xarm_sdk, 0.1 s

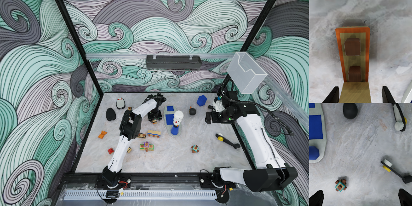R 273 -294 243, 39 -1 -92, 0 -100 1, 98. L 408 57 28, -1 -1 -100, 20 -98 0, 57. Camera -138 68 869, 66 -1 -75, 0 -100 0
right.set_servo_cartesian([273.0, -294.1, 243.2, 179.5, -22.9, 0.0])
right.set_gripper_position(846)
left.set_servo_cartesian([408.1, 57.3, 28.3, 179.8, 0.4, 11.3])
left.set_gripper_position(491)

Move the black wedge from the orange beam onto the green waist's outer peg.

right.set_servo_cartesian([273.0, -294.2, 243.1, 179.5, -22.9, 0.0])
left.set_servo_cartesian([409.3, 60.5, 32.7, 180.1, 0.2, 11.9])
left.set_gripper_position(482)
